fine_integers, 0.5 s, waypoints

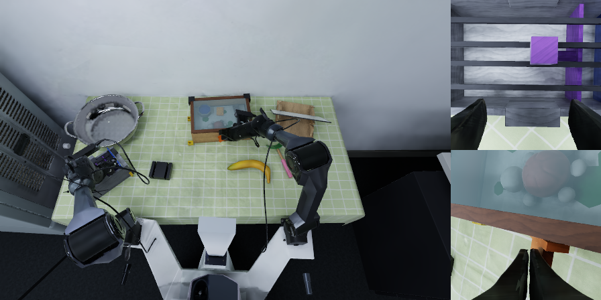R 366 -45 83, 25 58 -77, 23 -81 -53, 0. L 171 416 112, 24 22 -94, 67 -75 0, 65. Camera -142 -29 938, 46 -2 -89, 0 -100 2
36602,-4453,8321,-24968,-1940,-4208,0,17075,41578,11151,-27900,-10617,-4682,6526

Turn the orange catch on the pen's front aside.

36808,-5609,7617,-25144,-1757,-4267,0,17091,41506,10602,-27888,-10721,-4796,6498
